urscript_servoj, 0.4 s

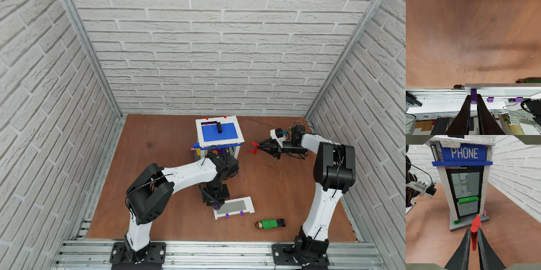R joints -8 124 83 -44 -79 -85, 425 -202 134, 17 97 -18, 98 -17 0, 11. L joints -53 110 81 -66 17 -61, 157 8 82, -29 -11 -95, 16 -98 7, 9. Camera -121 68 897, 62 0 -78, 1 -100 1
servoj([-0.1440, 2.1555, 1.4565, -0.7722, -1.3870, -1.4753]) # right
rq_move(224) # right
servoj([-0.9259, 1.9253, 1.4134, -1.1603, 0.3040, -1.0660]) # left
rq_move(230) # left

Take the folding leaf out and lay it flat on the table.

rq_move(255) # right
servoj([-0.9149, 1.9982, 1.3543, -1.1001, 0.3497, -1.0616]) # left
rq_move(255) # left
